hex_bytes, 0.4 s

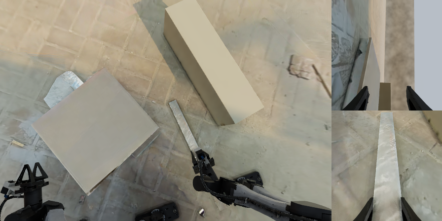R 183 855 -67, -29 61 74, 91 -7 41, 40. L -513 746 -115, -16 1 99, -3 -100 1, 54. Camera 890, 4 99 16, 100 -4 0

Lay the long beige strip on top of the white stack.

7FE8098047FF8037FDB74800800800800800800685
